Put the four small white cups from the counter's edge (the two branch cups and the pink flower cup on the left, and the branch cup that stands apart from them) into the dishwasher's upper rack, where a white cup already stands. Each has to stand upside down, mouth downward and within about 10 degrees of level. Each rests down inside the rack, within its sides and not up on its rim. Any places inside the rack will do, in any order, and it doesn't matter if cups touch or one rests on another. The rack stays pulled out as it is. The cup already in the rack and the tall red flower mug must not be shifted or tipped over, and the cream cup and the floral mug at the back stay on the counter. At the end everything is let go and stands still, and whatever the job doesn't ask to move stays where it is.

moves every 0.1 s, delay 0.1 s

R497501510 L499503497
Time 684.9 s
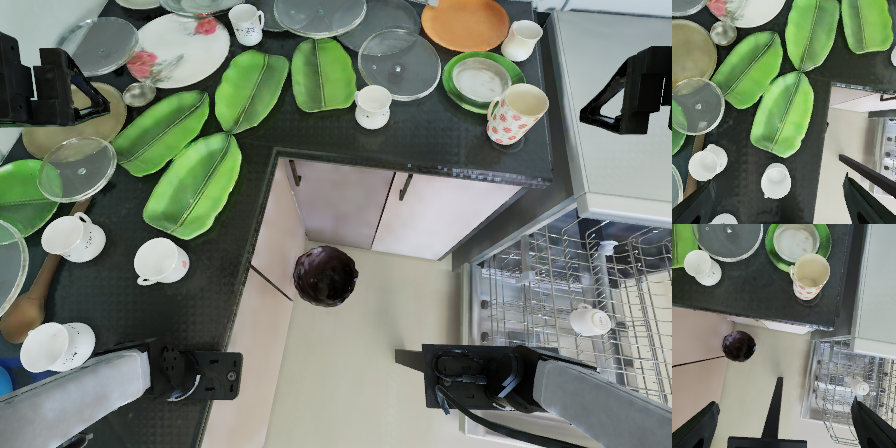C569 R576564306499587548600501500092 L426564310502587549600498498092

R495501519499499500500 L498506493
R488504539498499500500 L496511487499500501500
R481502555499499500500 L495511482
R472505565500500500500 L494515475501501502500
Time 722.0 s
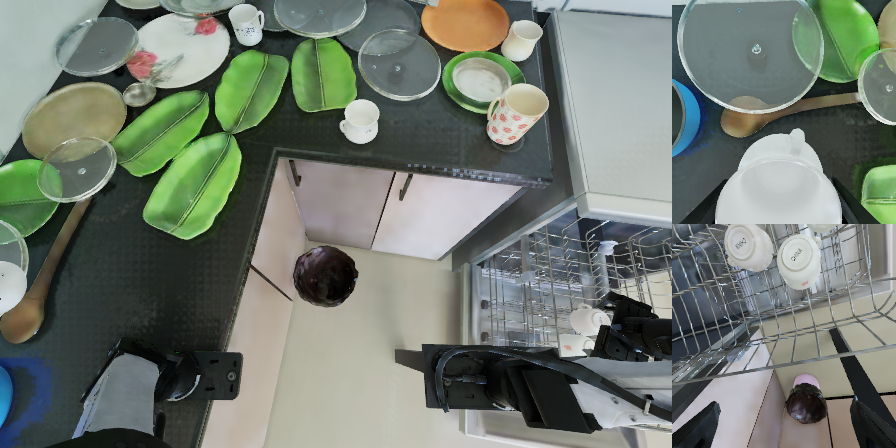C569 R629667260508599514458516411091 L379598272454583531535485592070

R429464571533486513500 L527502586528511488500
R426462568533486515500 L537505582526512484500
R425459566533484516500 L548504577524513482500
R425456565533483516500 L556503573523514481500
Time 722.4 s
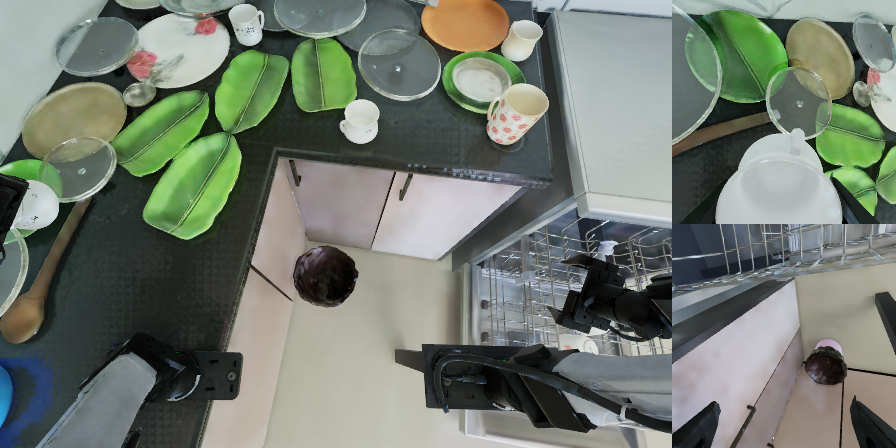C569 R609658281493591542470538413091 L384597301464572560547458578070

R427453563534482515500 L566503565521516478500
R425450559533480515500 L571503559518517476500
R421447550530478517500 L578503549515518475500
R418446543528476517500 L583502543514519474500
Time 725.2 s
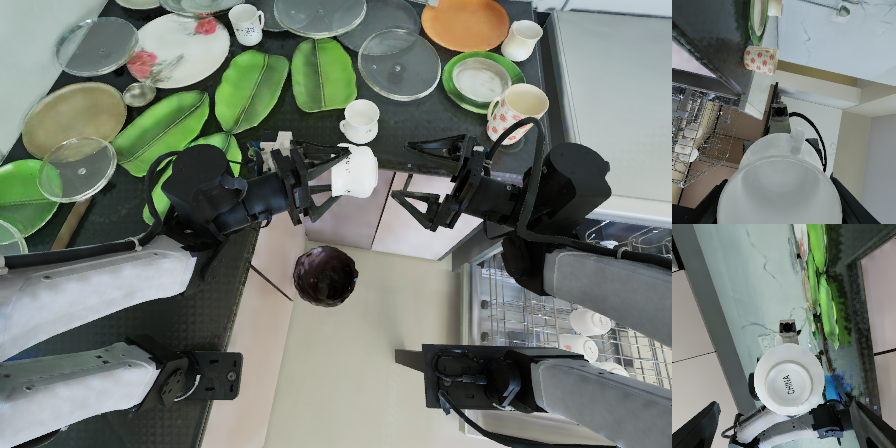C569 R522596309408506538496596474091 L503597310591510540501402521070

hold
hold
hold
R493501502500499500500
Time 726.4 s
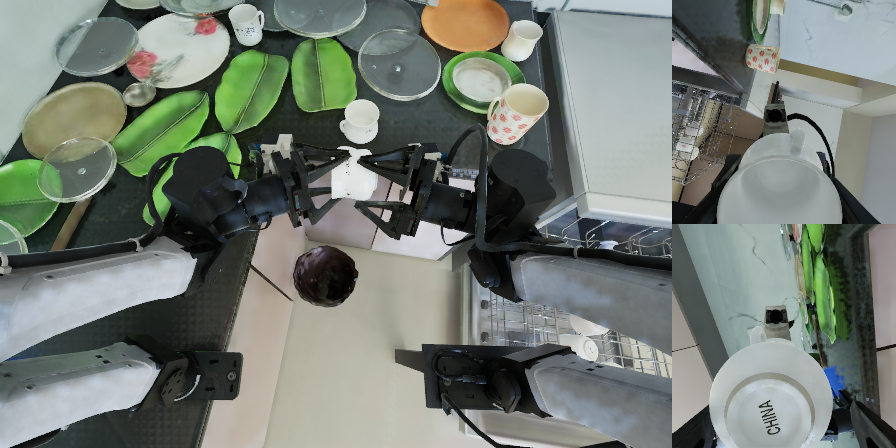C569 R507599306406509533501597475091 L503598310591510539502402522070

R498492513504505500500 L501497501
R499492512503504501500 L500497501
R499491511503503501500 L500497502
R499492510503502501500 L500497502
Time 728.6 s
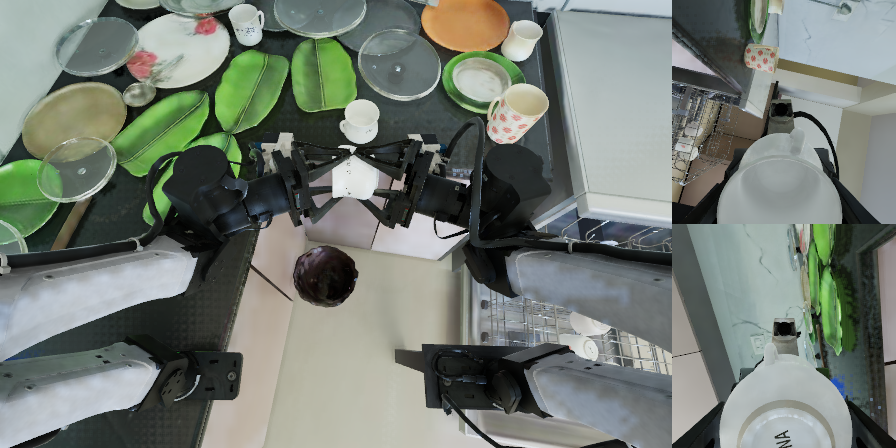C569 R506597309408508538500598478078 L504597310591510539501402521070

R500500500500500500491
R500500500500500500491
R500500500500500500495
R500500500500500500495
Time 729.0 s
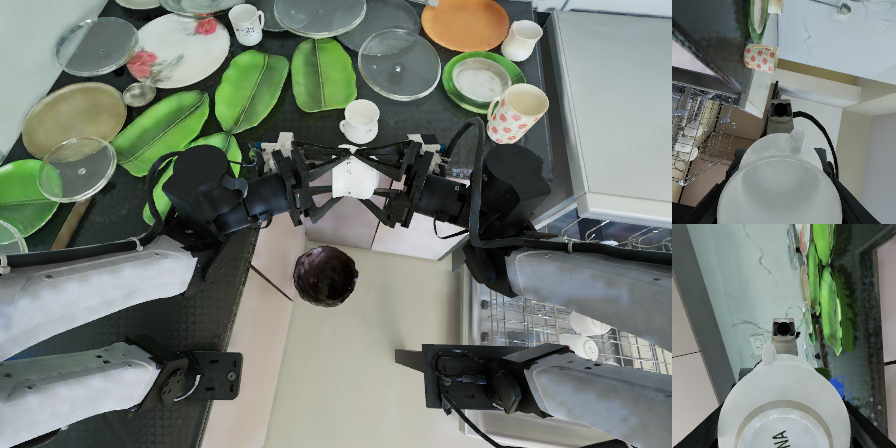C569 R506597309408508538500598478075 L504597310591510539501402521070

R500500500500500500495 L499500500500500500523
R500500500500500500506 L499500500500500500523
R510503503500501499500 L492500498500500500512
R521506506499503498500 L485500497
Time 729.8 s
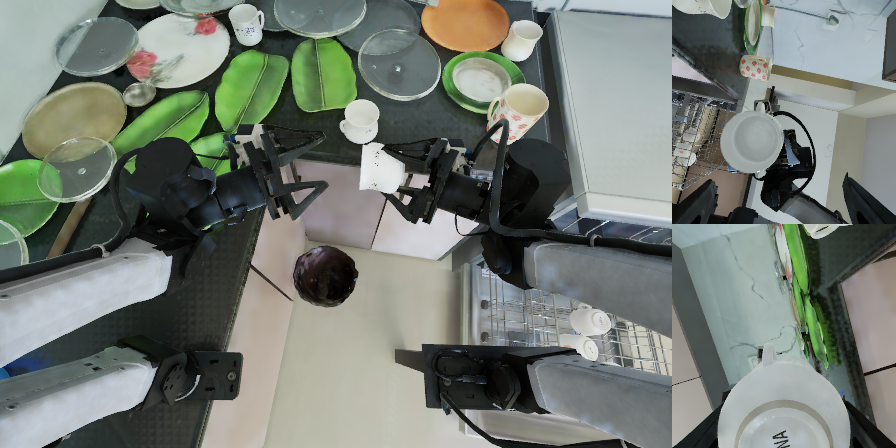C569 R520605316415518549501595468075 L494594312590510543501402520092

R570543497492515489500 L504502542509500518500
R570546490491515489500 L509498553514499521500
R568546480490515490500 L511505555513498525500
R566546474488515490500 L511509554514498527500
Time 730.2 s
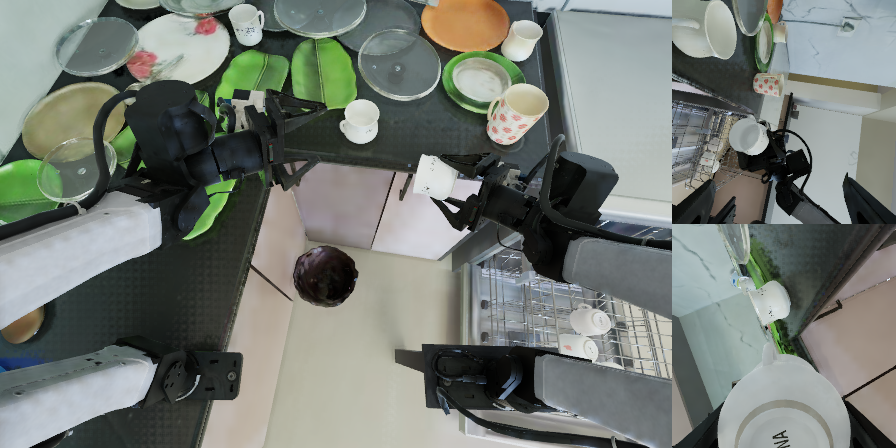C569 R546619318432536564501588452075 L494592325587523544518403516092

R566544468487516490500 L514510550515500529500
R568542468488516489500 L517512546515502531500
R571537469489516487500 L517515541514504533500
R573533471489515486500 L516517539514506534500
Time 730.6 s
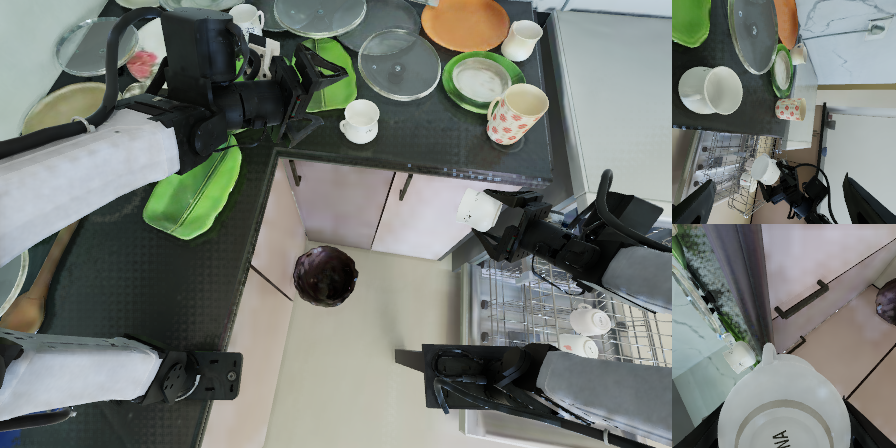C569 R570635308451555568491574433075 L499592340578542546545411506092

R577526472490513483500 L514519534514509535500
R579525471489512482500 L514521530514511536500
R578525467487509482500 L512523524513513537500
R577525463485508482500 L512524521512515538500
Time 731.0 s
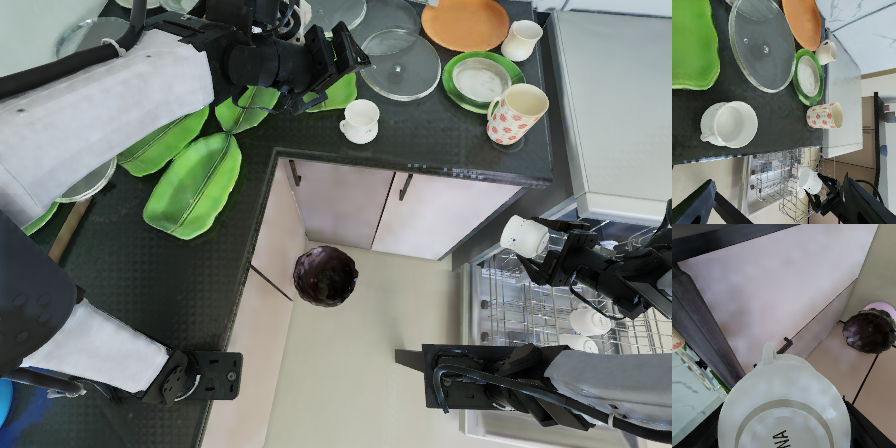C569 R596645298473571565485564424075 L504593350565562544572431492092

R575525459484507483500 L509527517511518538500
R574525455482506483500 L507528514510519538500
R571525451481505485500 L505532510508521537500
R570526448481505486500 L505534509507522537500
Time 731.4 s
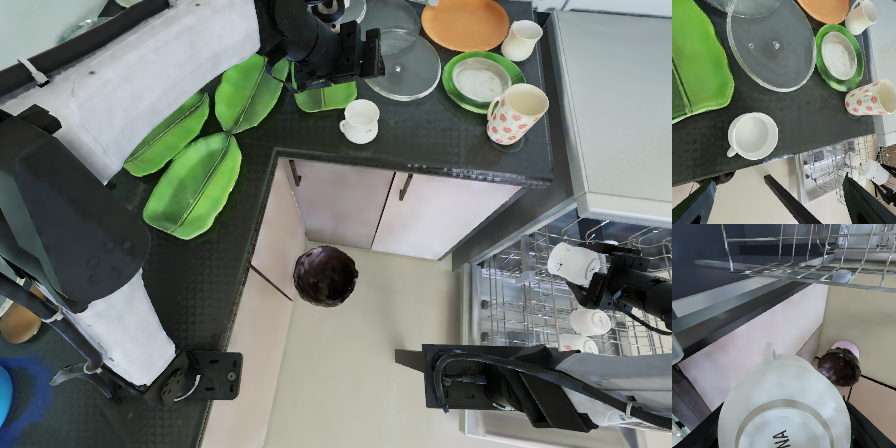C569 R622653286493584553484552416075 L508596353547579540588461472092

R568527446480504487500 L504540509505522534500
R565528444480503488500 L505545509504521531500
R563530442480502489500 L504545510502515523500
R562531441480502489500 L503543509501510517500
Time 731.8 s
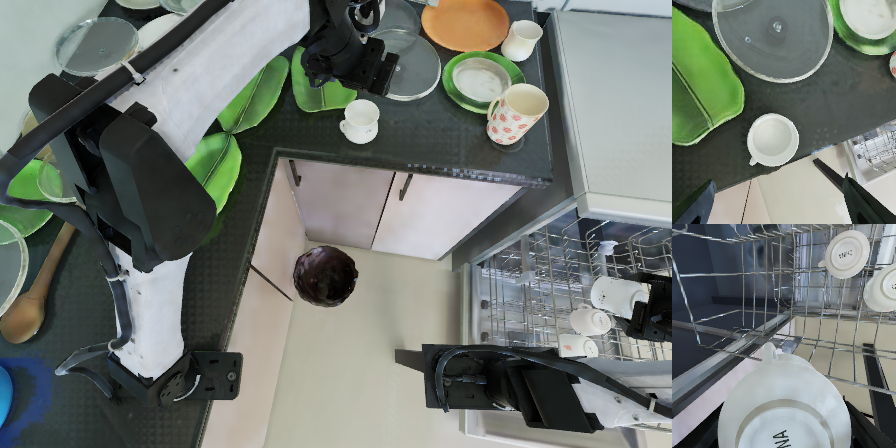C569 R646661270509593536483537408075 L510602355530588536587490452092

R562535442481502489500 L501533506500505511500
R561536443481501489500 L499526502499503508500
R559540444481501489500 L500520500498502505500
R557543445481501489500 L501520499498501505500
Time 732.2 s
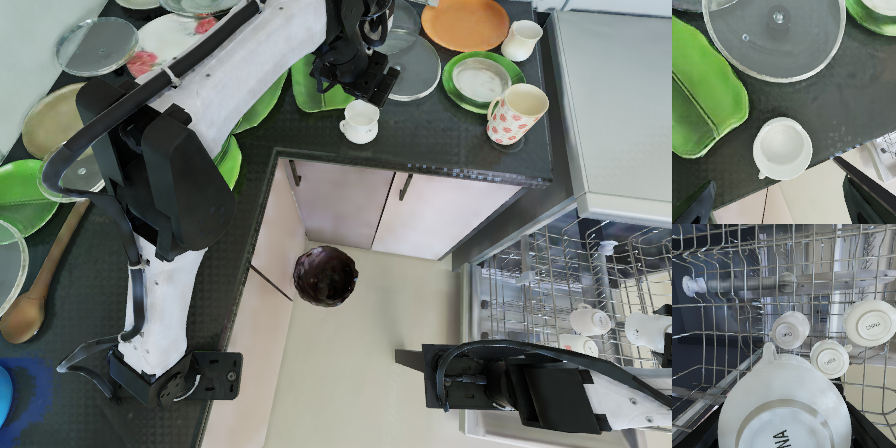C569 R669673253522596518483522404075 L510607358525590536584498446092

R552546449481501489500 L502519498497501504500
R548547453482501490500 L502520498497500504500
R535539463485500492500 L501518498497500503500
R525530471488500494500 L500513498498500503500
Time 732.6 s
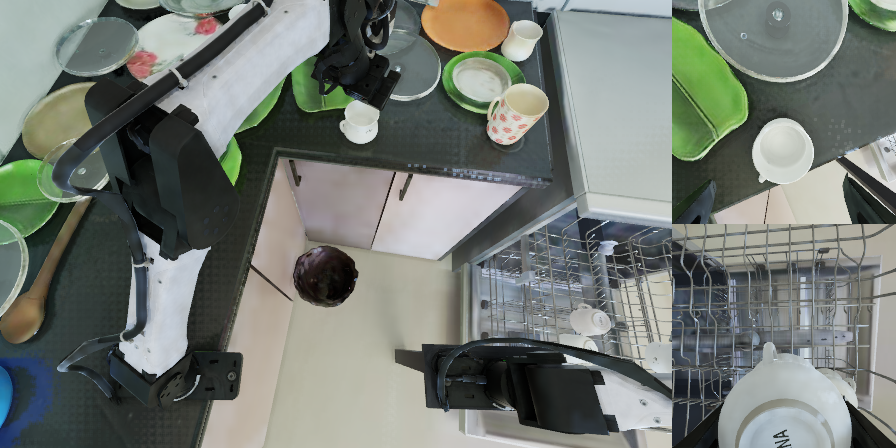C569 R688689240536593501483508402075 L511610358524590536584499446092

R512515480492500497500 L499507498
R506506486495500498500 L499504498
R502501489497500499500 L499503498
R502500491 L499503498
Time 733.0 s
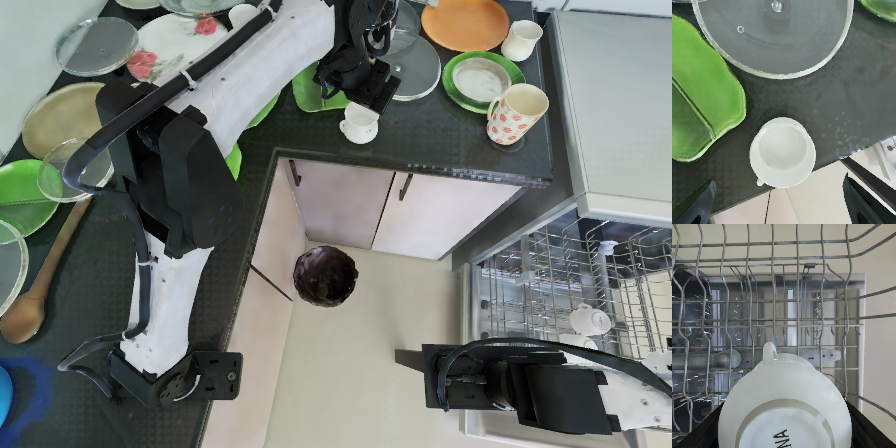C569 R692694236540592495483502401075 L511611358522591535584501446092

R501501491 L499503498
R501501491 L499503498
R500501492 L499503498
R499502496 L499503498
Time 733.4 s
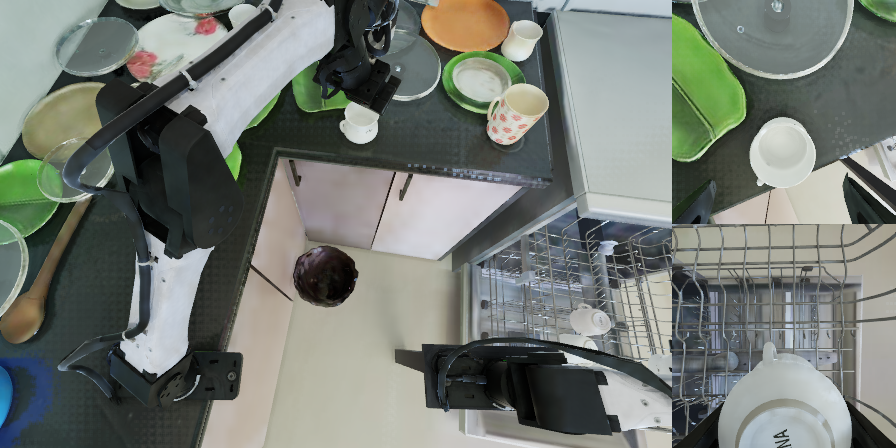C569 R692694235540591494483501401075 L511611358522591535584501446092

R499502499 L499502499
hold
hold
hold
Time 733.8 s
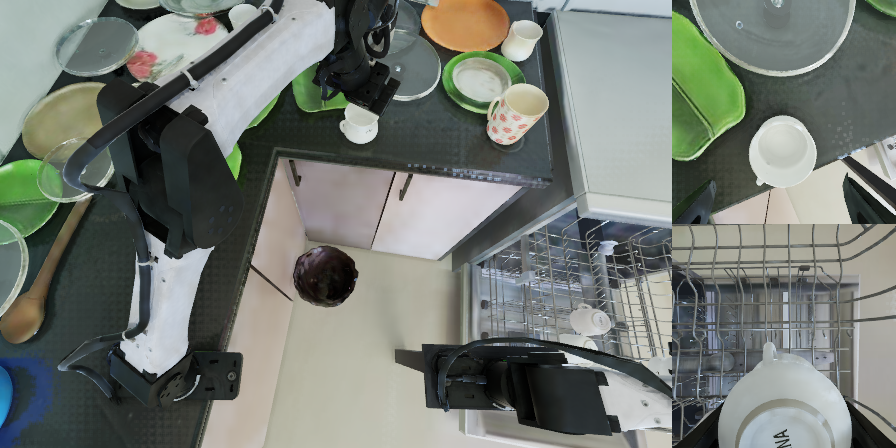C569 R692695234540591493483500401075 L511612357522591535584501446092

hold
R500512501 L502510503
R500524501 L505522506
R497539501 L507533509
R493547501 L507541508
R494543501 L504537505
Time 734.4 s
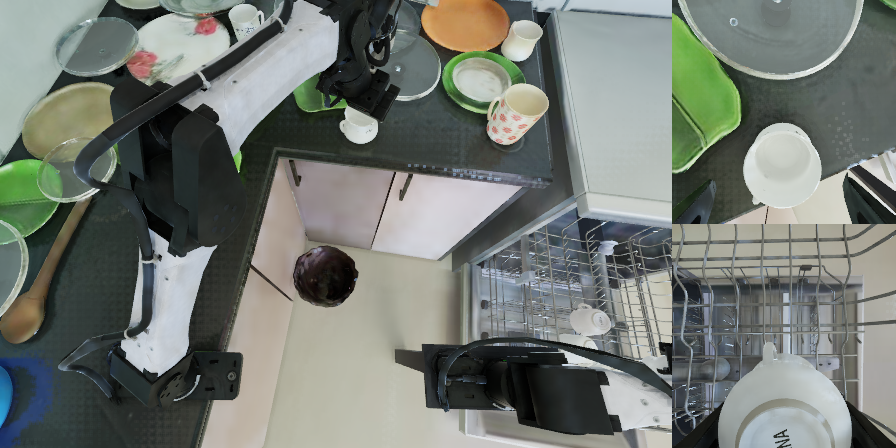C569 R693703234541591493483500401075 L512619359522591535584501446092

R496537501 L503529504
R500525501 L503514504
R502517501 L503505504
R502508501 L502501503
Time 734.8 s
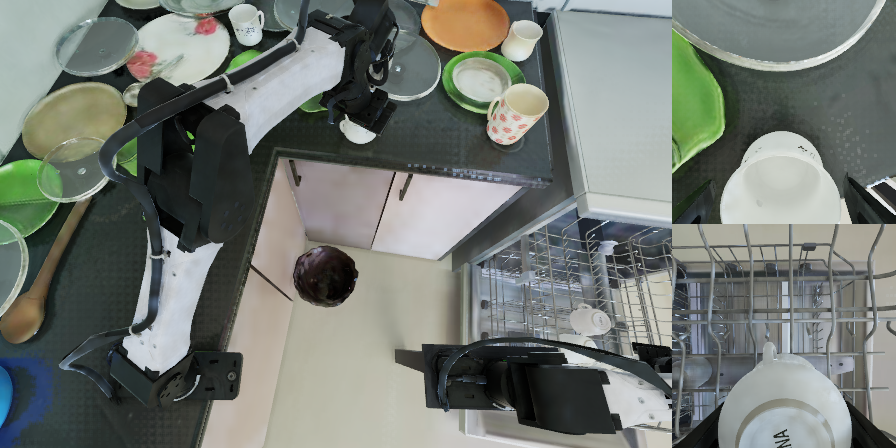C569 R691716234539592493483500401075 L512628360521592533584501446092

R502502501 L502500503
R498503502501500500516 L502501503501500499495
R497503502501500500516 L502501502500500499495
R500495502501500501510 L501502501500500499491
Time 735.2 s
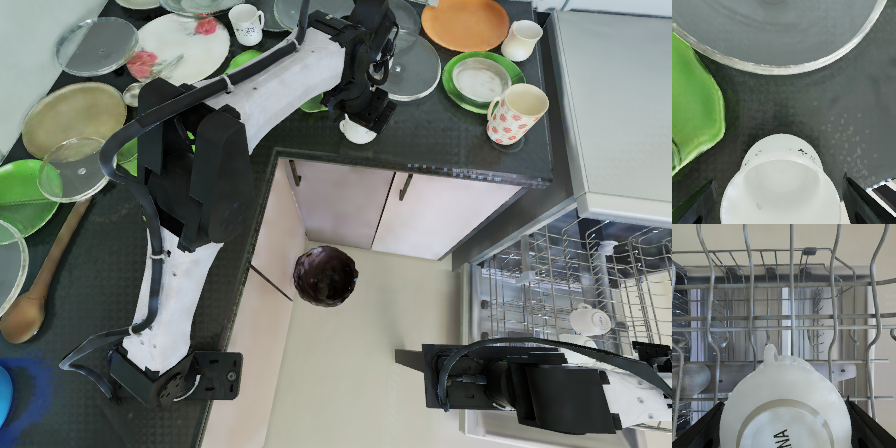C569 R693716234541591493483500401086 L513628360521592534584501446089

R502487502 L501501501500500499491
R507469502 L501500501500500499491
R515449502 L500500500500500500491
R507425507503500500500 L499492500500500500491
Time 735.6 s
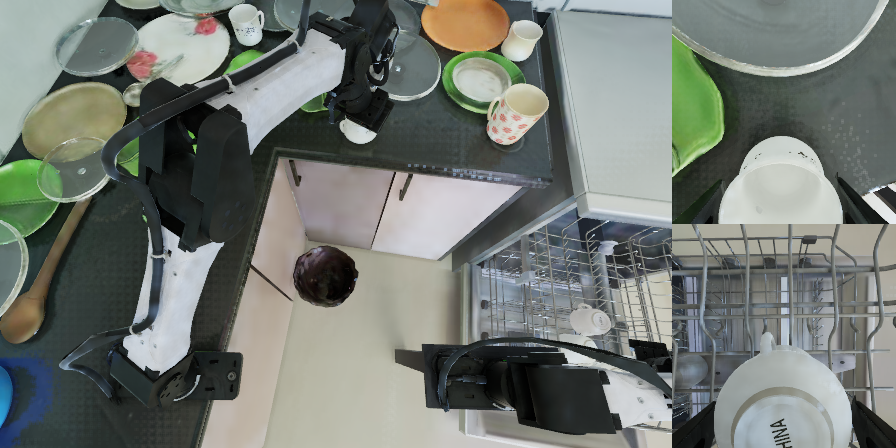C569 R690716234537593493483499401091 L513628360522591534584501446075

R493411513506500502500 L499484500500500500491
R464414520510500507500 L499467499500500500491
R441424525513501510500 L501451501502500499495
R431437534516501512500 L497432497505500496495
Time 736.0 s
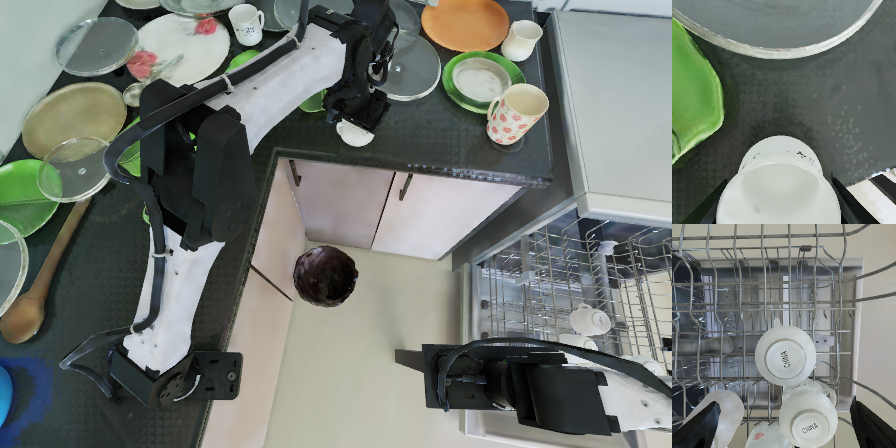C569 R684691235531595496483501401091 L511626358518594530584501446069

R432445542517501513500 L492421489506500496495
R436450554519499511500 L490426481506495490506
R438453562521498509500 L496418486511490481500
R437458566522497509500 L503428489510483471500
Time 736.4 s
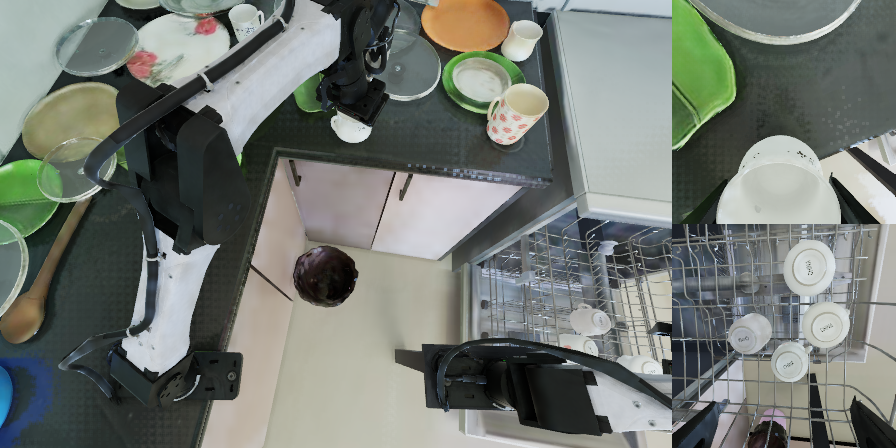C569 R663675246517598509482512402091 L509616354518594529585500447069

R434462567523497510500 L507448491505478466500
R430466566523497511500 L508470490498477463500
R427467565523497512500 L507481486493477462500
R423468562524496514500 L505478483492478460500
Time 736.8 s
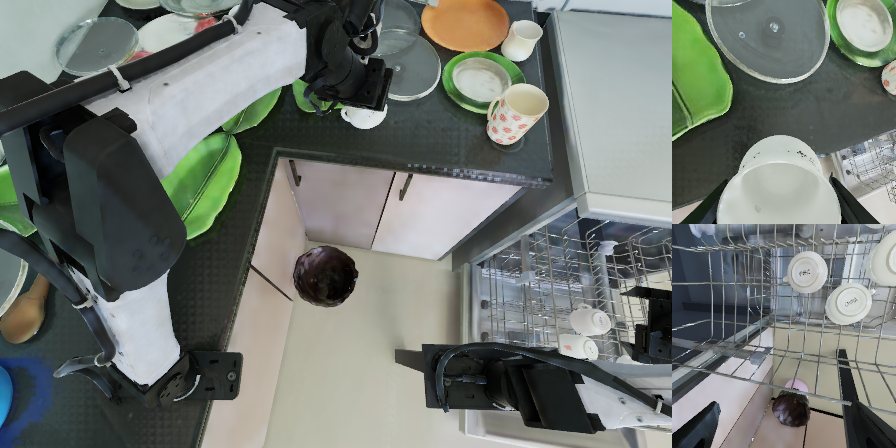C569 R643664265508596528487529405091 L513607352539582542590476463069

R420469559524495516500 L502470482492479458500
R417469554523494517500 L500464478491482458500
R415469552523493517500 L498464475489485458500
R416466551524492517500 L495467469487488459500
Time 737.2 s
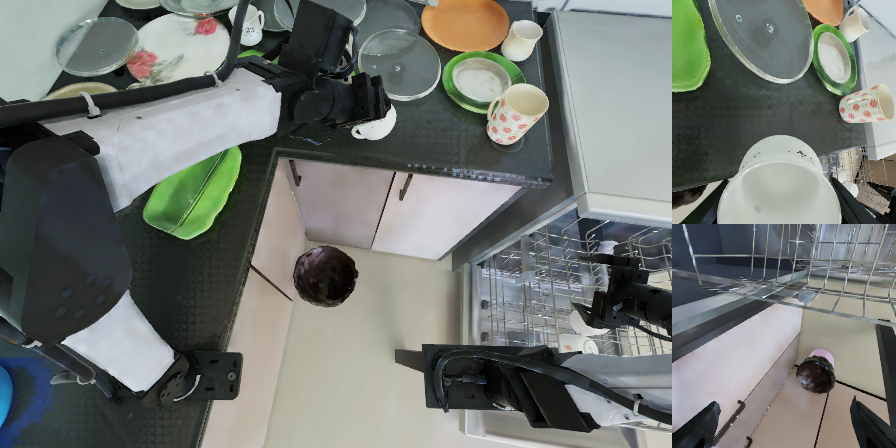C569 R620657282492588546490546412091 L515608347559565548579441483069

R416464550524491518500 L493469465486491460500
R416460547524489519500 L490469459485494461500
R416458544524487520500 L489469456485496461500
R415455540523485521500 L486469451484499462500
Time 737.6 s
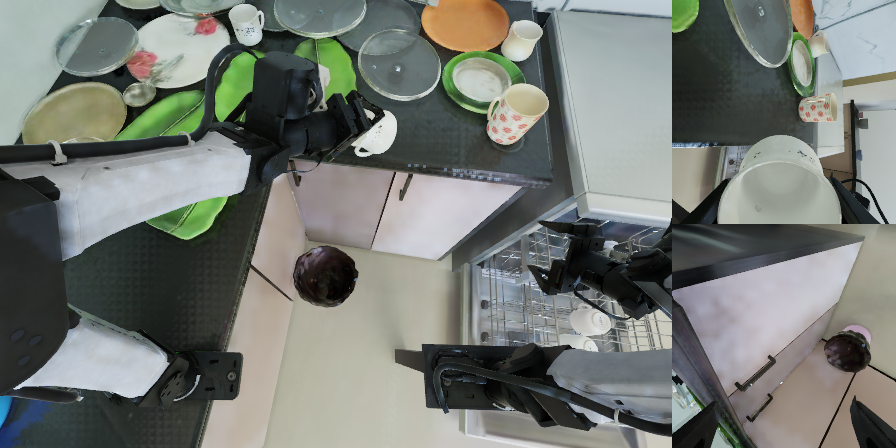C569 R597647299477574563497565424091 L513606337575544549552415498069

R413453534521483522500 L484471447483502464500
R412450525519481523500 L483474445483504468500
R413449517516479523500 L483475446484506471500
R413449507513476523500 L486477456487506476500
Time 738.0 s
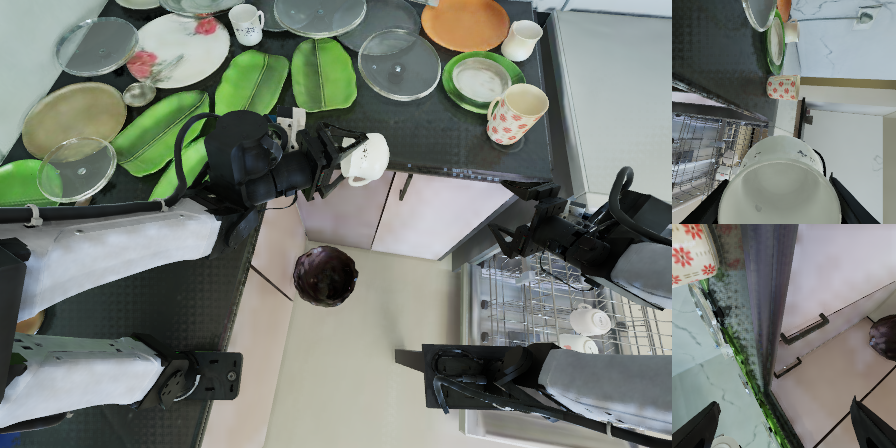C569 R573632314455551573504583445091 L508603320586523545520403511069

R413449499512474523500 L488479466490506482500
R415448488510473522500 L493481480494504488500
R417450479507472521500 L495480490498503492500
R424453471504472519500 L497479496501502494500
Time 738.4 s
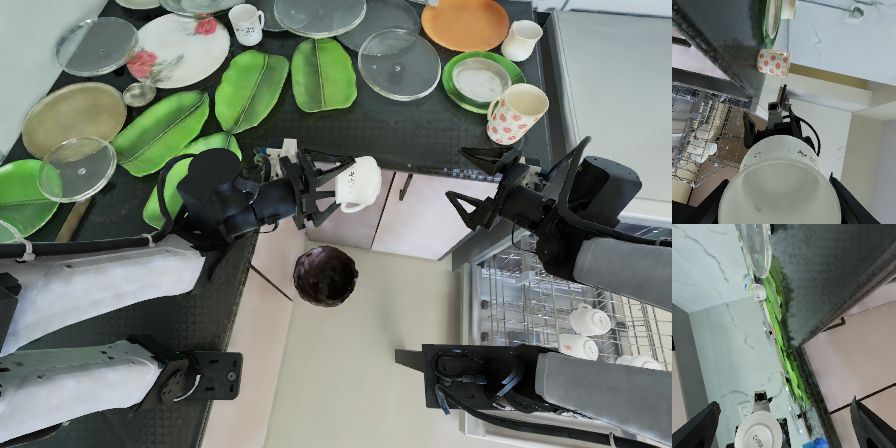C569 R547614320429526566504594467091 L505602310590515540506403523069

R430456466502472517500 L497479498503501495500
R446467466499476513500 L497479498504501496500
R459476469498481510500 L497480499504501496500
R477486477497488507500 L498484499504501497500
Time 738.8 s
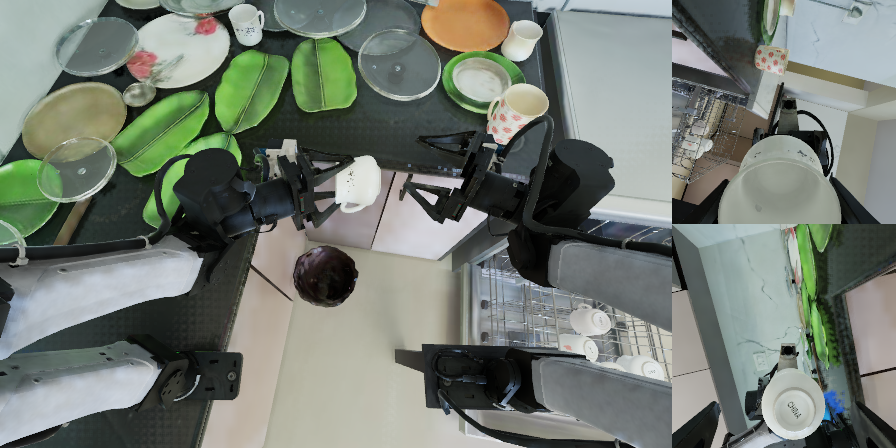C569 R527600314412510547498597477091 L504600309591513539504403524069

R487493483497492504500 L499492500
R493498486496495503500 L500496500
R494498487498495502500 L500497501
R494498487498495501500 L500497501
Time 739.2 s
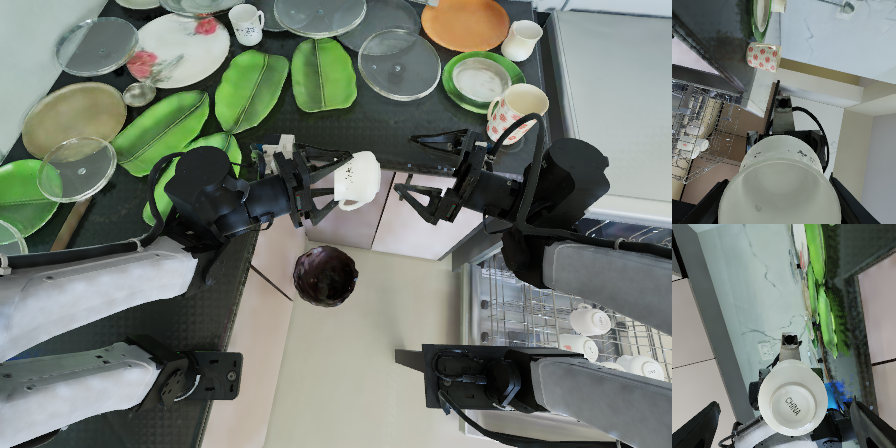C569 R524597312410507542496597475091 L504598309592511539502402522069

R494499487499496501500 L500498501
R495500489499497501500 L500498501
R497502492
R499502496
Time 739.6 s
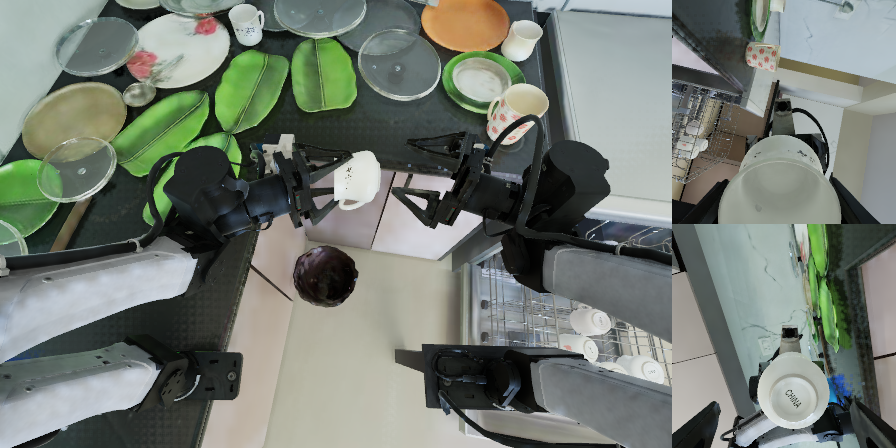C569 R522597310408506539496597474091 L504597309592510539502402522069

R500500498
hold
hold
hold
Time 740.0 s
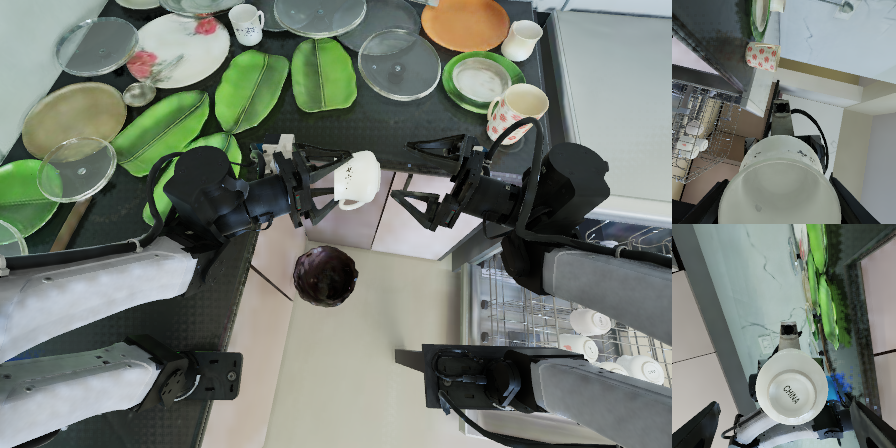C569 R522597309408506539496596474091 L504597309592510539502402522069

hold
R493501500501499499500
R485501500
R475502501503499498500
R471502504504502497500
R474503507503505497500
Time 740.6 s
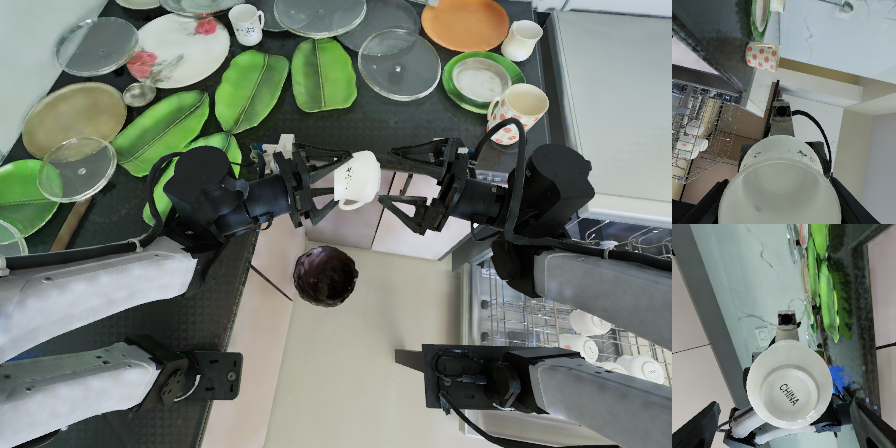C569 R515596306406506533498597475091 L504597309592510539502402522069

R479504510503507497500
R486503512503508497500
R490503512502508497500
R496503513502507498500
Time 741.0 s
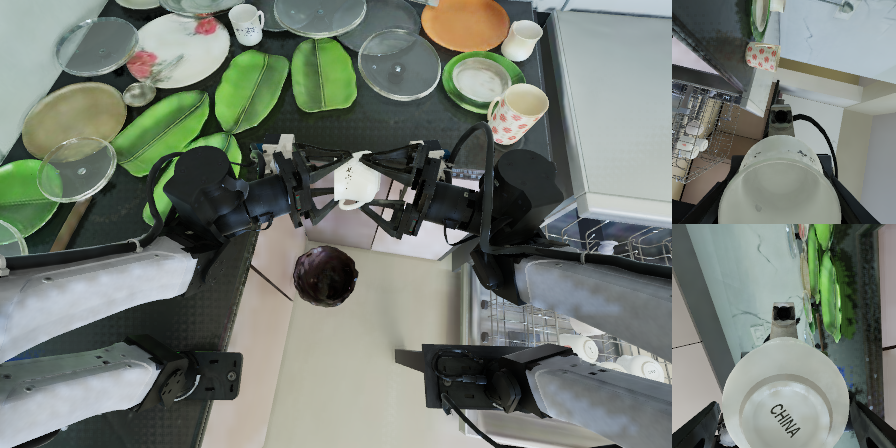C569 R507597305406507533500597477091 L504597309592510539502402522069

R499502512502506498500
R501502511502504499500
R501501510502503499500
R501502509501503499500
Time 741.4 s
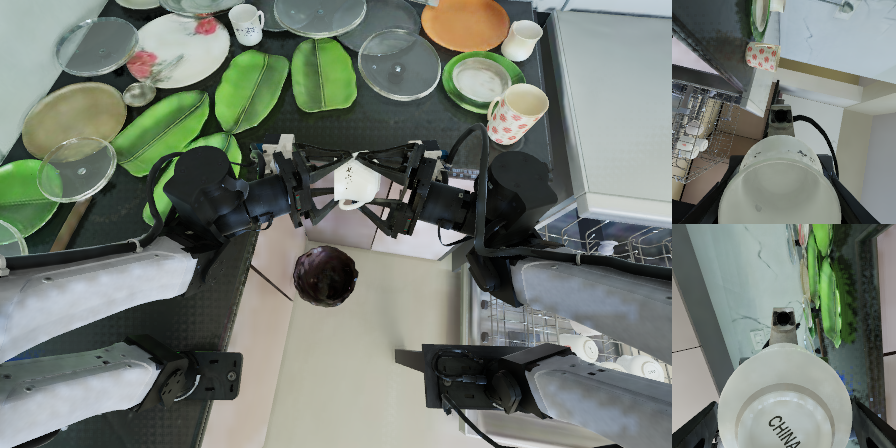C569 R506597306407508536500597477091 L504597309592510539502402522069

R501501509501503499500
R501500508502502499500
R500498506
R500496505
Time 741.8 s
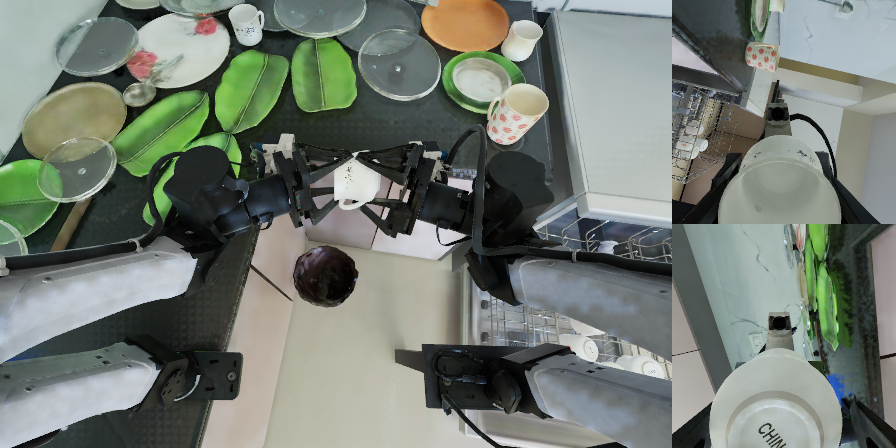C569 R506598307408509537500597477091 L504597309592510539502402522069

R500496504
R500498502
hold
hold
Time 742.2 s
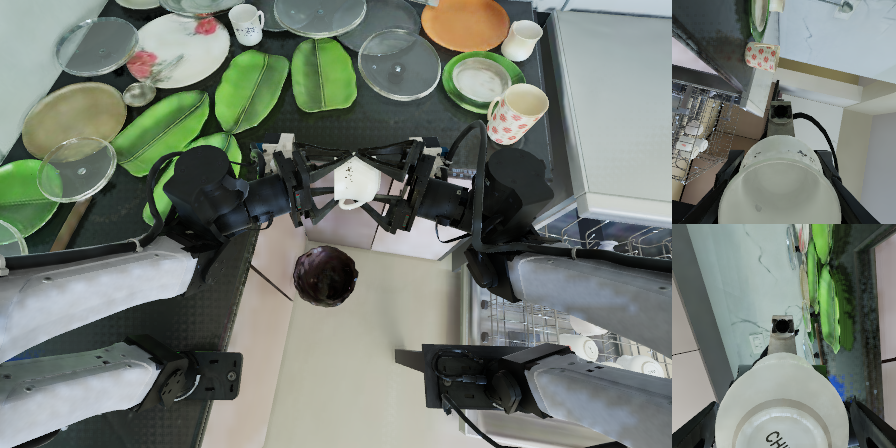C569 R506598308408509538500598479091 L504597309592510539502402522069

hold
R500499500500500500495
R500499500500500500495
R500499500500500500491
R500500500500500500491
R500500500500500500491
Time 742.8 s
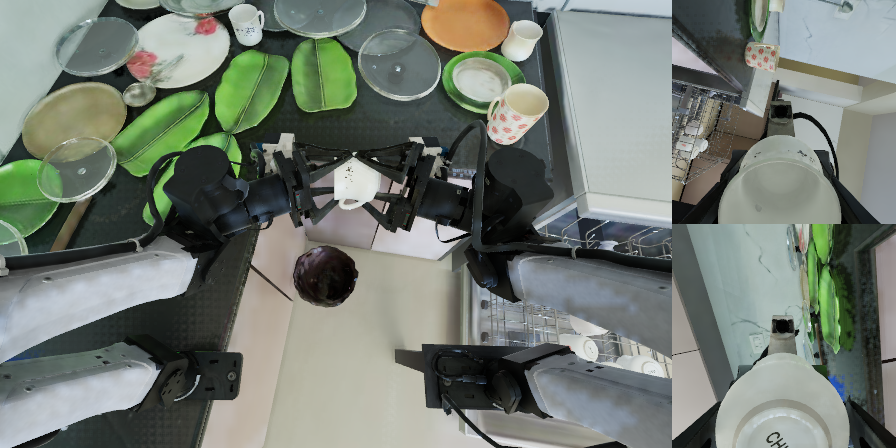C569 R506597308408508538500598479081 L504597309592510539502402521069

R500500500500500500491
R500500500499500500491
R501501500499500500491
R501500500499500500495
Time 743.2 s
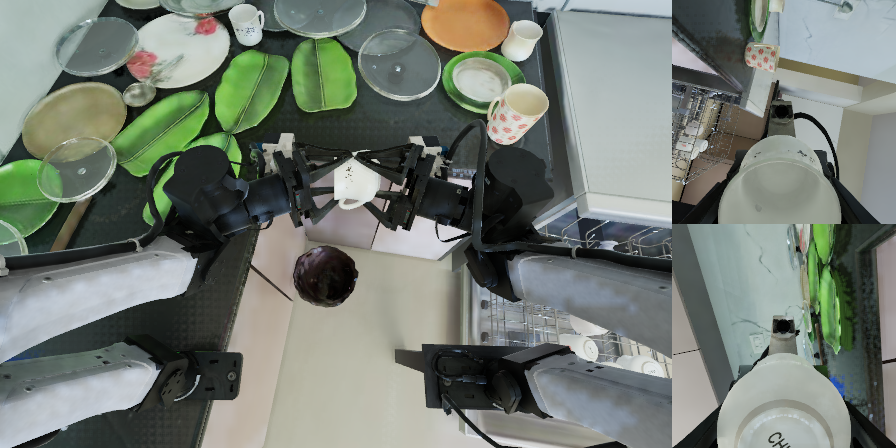C569 R506597308408508538500598479075 L504597309592510539502402521069

R500500499499500500495
R500500499499500500495 L500500500500500500523
R500500499500500500506 L500500500500500500523
R511502503500502499500 L491501498499500500513
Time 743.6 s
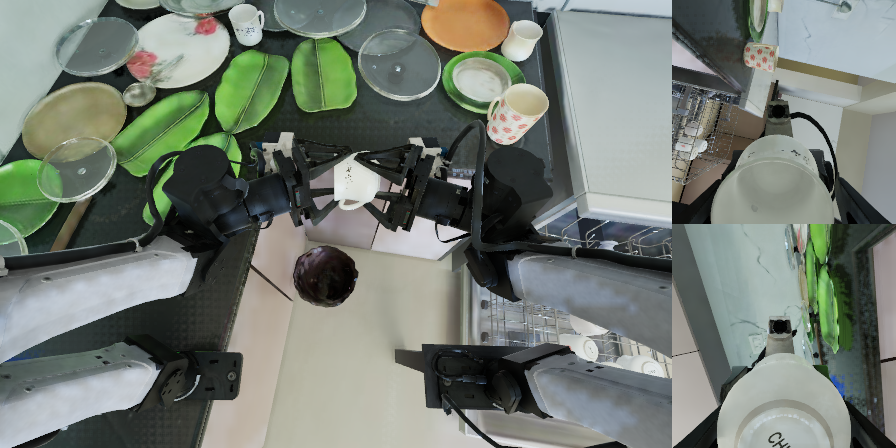C569 R506598308408509538501597478075 L504596309592509539501402520085

R521505506500504498500 L481504497
R541518512497509495500 L463505493
R555532515494512492500 L448505487
R565541511492515490500 L444506482497504502500
